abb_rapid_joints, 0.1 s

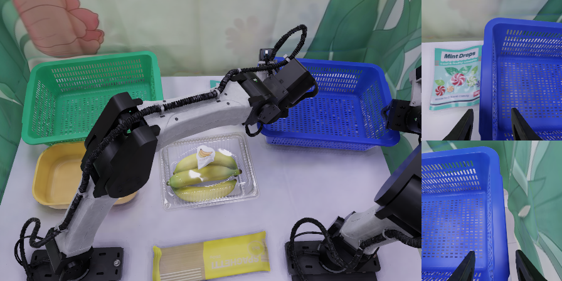R joints -44 83 51 -24 -27 -25, 308 -468 120, 67 -2 -74, -14 -99 -10, 45. L joints -60 127 109 -39 -31 -46, 351 -153 134, 68 -15 -72, -11 -99 10, 44. Camera -128 -9 768, 50 -2 -87, -3 -100 0
T_ROB_R: MoveAbsJ [-43.8,83.5,50.6,-23.5,-26.7,-25.4], vmax, fine, tool0;
T_ROB_R: g_MoveTo 45.2;
T_ROB_L: MoveAbsJ [-60.0,127.5,109.5,-39.3,-30.7,-46.5], vmax, fine, tool0;
T_ROB_L: g_MoveTo 43.9;

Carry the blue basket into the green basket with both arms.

T_ROB_R: MoveAbsJ [-43.7,83.9,49.0,-20.7,-26.8,-25.3], vmax, fine, tool0;
T_ROB_R: g_MoveTo 45.0;
T_ROB_L: MoveAbsJ [-59.9,128.5,106.4,-37.0,-30.6,-46.6], vmax, fine, tool0;
T_ROB_L: g_MoveTo 45.1;
